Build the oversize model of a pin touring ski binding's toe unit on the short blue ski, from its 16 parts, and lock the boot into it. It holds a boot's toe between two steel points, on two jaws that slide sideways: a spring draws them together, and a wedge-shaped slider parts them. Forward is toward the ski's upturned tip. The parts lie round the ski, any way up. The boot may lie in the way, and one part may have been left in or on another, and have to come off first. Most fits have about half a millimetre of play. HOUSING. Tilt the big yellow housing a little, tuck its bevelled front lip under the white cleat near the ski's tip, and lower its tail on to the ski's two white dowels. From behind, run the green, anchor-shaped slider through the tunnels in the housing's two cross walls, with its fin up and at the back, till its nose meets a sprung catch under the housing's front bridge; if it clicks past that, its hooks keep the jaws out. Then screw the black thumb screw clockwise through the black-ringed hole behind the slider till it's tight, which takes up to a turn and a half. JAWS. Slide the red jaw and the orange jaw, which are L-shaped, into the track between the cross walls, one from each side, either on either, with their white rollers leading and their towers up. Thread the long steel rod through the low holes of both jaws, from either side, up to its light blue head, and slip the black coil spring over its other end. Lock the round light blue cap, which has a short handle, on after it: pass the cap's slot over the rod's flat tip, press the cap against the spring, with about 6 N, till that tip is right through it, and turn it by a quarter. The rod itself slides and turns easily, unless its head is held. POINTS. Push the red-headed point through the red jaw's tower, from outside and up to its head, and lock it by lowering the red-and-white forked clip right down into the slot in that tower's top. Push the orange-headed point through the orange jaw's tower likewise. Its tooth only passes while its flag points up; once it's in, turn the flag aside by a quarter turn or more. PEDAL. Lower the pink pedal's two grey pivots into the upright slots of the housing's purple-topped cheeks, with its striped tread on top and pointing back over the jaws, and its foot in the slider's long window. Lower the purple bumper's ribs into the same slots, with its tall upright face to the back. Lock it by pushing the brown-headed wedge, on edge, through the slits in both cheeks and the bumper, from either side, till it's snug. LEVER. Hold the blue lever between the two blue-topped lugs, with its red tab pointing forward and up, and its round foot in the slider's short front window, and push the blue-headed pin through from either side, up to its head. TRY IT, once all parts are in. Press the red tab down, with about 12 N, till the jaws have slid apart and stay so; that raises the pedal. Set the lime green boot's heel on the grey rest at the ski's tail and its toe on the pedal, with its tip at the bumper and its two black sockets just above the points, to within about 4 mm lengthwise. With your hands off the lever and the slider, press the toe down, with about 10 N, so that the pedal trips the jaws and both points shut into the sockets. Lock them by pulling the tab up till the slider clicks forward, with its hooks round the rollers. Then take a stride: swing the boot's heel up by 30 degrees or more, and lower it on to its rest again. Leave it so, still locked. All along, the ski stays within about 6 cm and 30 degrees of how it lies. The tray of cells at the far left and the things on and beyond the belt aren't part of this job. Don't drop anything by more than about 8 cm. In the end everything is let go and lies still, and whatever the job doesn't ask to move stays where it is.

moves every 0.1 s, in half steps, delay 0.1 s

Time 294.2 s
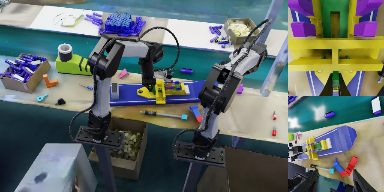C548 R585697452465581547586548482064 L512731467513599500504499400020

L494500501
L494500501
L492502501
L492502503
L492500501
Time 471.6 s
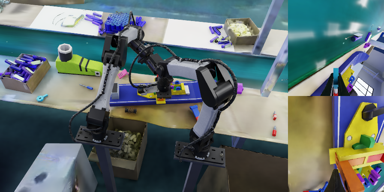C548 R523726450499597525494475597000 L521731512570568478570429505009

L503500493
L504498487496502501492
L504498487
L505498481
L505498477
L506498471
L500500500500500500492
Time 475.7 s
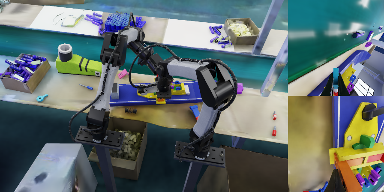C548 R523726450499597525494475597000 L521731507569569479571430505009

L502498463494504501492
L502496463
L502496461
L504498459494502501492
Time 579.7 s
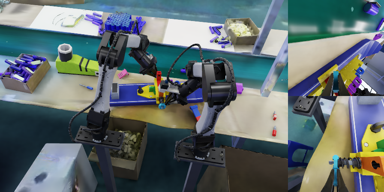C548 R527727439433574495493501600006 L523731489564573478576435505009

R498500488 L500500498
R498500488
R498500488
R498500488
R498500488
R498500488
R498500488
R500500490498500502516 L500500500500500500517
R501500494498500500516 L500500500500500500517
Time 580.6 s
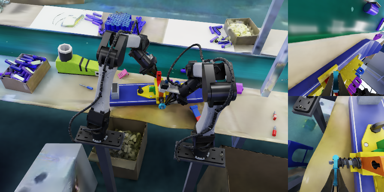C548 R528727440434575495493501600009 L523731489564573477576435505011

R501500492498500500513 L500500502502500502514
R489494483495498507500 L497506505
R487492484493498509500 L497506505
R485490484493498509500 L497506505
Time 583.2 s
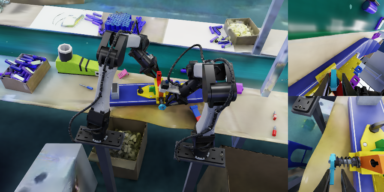C548 R528727440433574496493500600022 L523730488565572476575434506025

L497506505505500503500
L497506505505500503500
L497506505505500503500
L497506505505500503500
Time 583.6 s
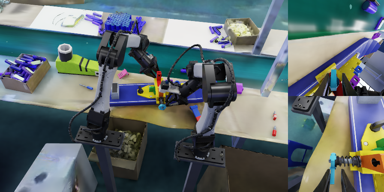C548 R528727439434575496493500600022 L523730488565572476575434506025

R506494499498500500513 L491500509505500503500
R512488498498500500513 L484494515505500503500
R518480499500500500507 L477486520505500503500
R521474503 L473482524507500503500
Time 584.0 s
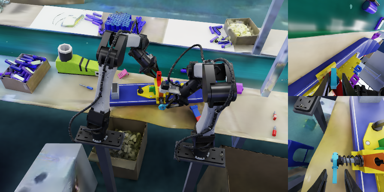C548 R529727438434575494494503600034 L522729488565572475575435508025

R525466506504502499500 L466478529513500504500
R527464506504504499500 L462476540523500503500
R545466501499514496500 L439466538535498507500
R556472496497522494500 L422454530544498508500
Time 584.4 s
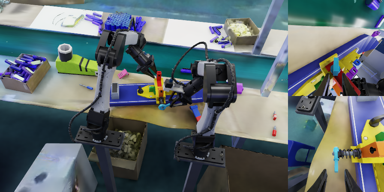C548 R534724438434575496498504600034 L518726486564571471576436513025

R544478495497516494500 L435460536548498507500
R522484497499506496500 L458476543544502508500
R506490499 L479502562542502508500
R503490504 L484516567540502508500
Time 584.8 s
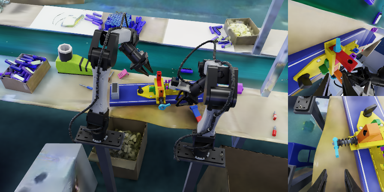C548 R539722437435576499507507600034 L511719482565572474576436512025

R501490506 L484516569540502508500
R501490508 L486516569539502506500
R501490508 L490514568539500506500
R501494506 L494510566535500503500
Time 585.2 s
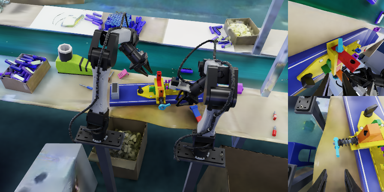C548 R539721437436577499506506600034 L510720483562575476578438508025

R500496502 L499506557531498501500
L503502546524498498500
L508498537520500497500
L508496527514500496500
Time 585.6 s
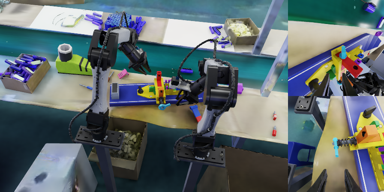C548 R539721437436577499506506600034 L509721488561578483579439502025

L507496519510500497500
L506496511
L503498504
hold
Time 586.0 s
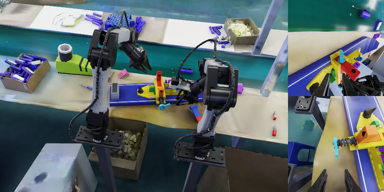C548 R539721437436577499506506600034 L510721490561578486578438500025

hold
R542502496493522495500 L459478484510496502500
R583506489486542490500 L417458472523494507500
R630510476478564485500 L376436458536490511500
R648516459467572485500 L362418458545490513500
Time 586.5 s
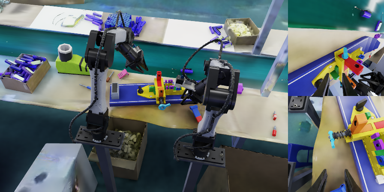C548 R554720438441580512530508595034 L496714487560580499580440497025

R656522448461578484500 L368424457545494515500
R655522444457578484500 L376440454539496516500
R658520448457578484500 L389460450529498516500
R661522451457580486500 L401470450524500514500
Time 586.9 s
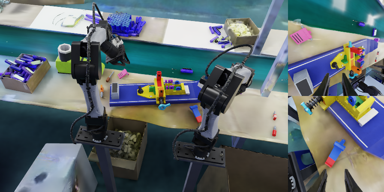C548 R578721432455586522566516574034 L478702483555581520584446491025

R662524451457582486500 L422474455520502513500
R663524453457584486500 L435480457516504512500
R667524454459584484500 L456488464511506508500
R672526458459588484500 L467494469507504507500
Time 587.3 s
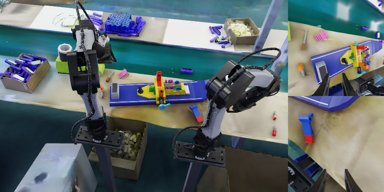C548 R605723425471594521591520535034 L465697480549581532587452486025

R672528458461588484500 L486502474503506504500
R672528458461590482500 L497506478
R656528460465582483500 L503508481
R642526464467578485500 L504508483
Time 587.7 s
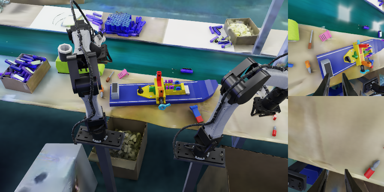C548 R632725420488598512599513490034 L462696478548581533587454484025

R619526468472568488500 L504508485
R601528471476560489500 L504506487
R567538476481544493500 L503502493
R544544481487530496500
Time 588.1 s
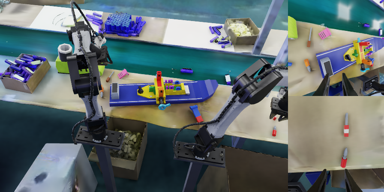C548 R648726416496600503592505461034 L463697476549581532587454484025

R523540488491518497500
R517532495494510499500
R514526496496508499500
R512526496496506501500
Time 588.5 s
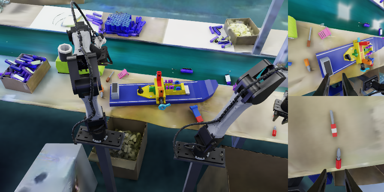C548 R650728415497600501590503456034 L463697476549581532587454484025

R510524498
R510524498
R510520498
R508512499
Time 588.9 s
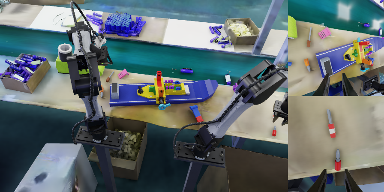C548 R650731415496600500589503455034 L463697476549581532587454483025

R504504499
hold
hold
hold
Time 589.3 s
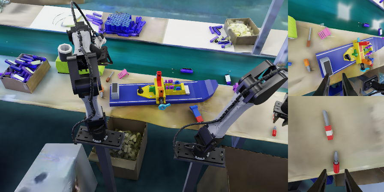C548 R651731415497600499589502454034 L463697476549581532587454483025

hold
R497512496502498500500
R499524494504496497500
R497536494504496499500
R498538498504494499500
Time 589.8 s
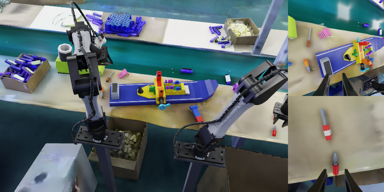C548 R651735413498600500589502454034 L463697476549581532587454483025

R501536506504494497500
R501538508504494499500
R497536507
R497530507
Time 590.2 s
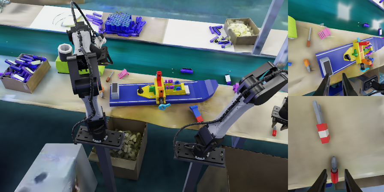C548 R652739413499600500589501454034 L463697476549581532587454483025

R495522507
R495518507
R493514505
R491512505
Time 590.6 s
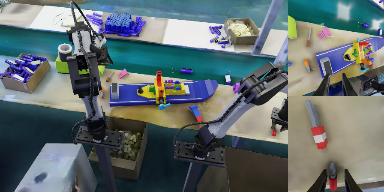C548 R652741414500600500589500454034 L463697476549581532587454483025

R490512503503496504500
R490510503503496504500
R488510504503496504500
R490508503
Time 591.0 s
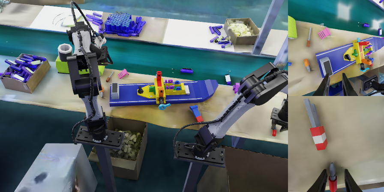C548 R651742414499600500589501455034 L463697476549581532587454483025

R495506505
R497502505
R499502504
R499492504
R499482504
R499482504
R499482504
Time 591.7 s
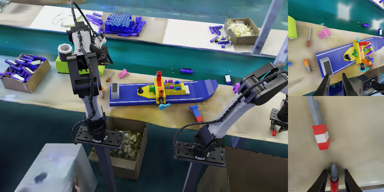C548 R651742414499600501590501456034 L463697476549581532587454483025

R499482504
R501482504
R503484504
R504486501
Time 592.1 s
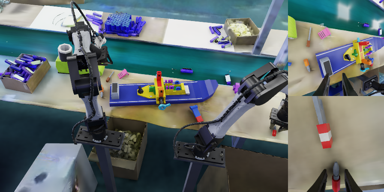C548 R651741414497600501590503456034 L463697476549581532587454483025

R504490501
R502492500
R504492501
R504492499
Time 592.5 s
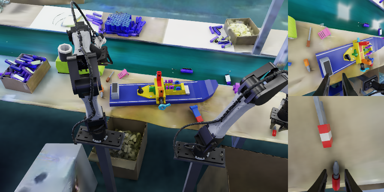C548 R651741414497600501590503456034 L463697476549581532587454483025

R504492499
R502494502
R502494502
R502496500
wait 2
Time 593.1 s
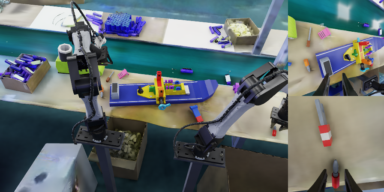C548 R651740414498600502590502456034 L463697476549581532587454483025

hold
R500504502
R500508502
R500512500
R502514500
R500518500
R498522500
R498522498
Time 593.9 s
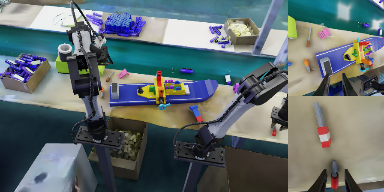C548 R652740414500600502590501456034 L463697476549581532587454483025

R493522497
R491522497
R491522497
R489522496499500506500
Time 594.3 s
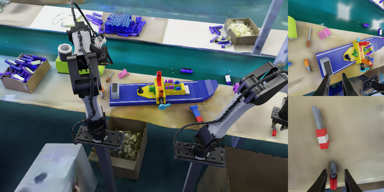C548 R652740414501600502590500456034 L463697476549581532587454483025

R489522496499500506500
R491520497499500506500
R492516499
R496514499
R496514499
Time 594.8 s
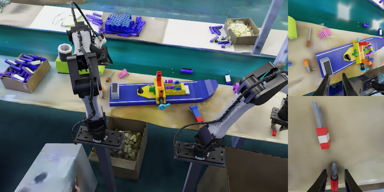C548 R652741414500600502590501456034 L463697476549581532587454483025

R496510499
R498506500
hold
hold
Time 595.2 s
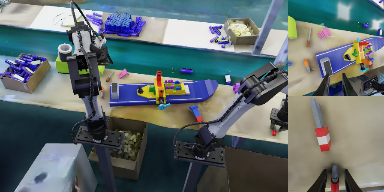C548 R651742414499600502590502456034 L463697476549581532587454483025

R498502500498500500465
R498502500498500500465
R496502499498500502487
R497502496498500502491
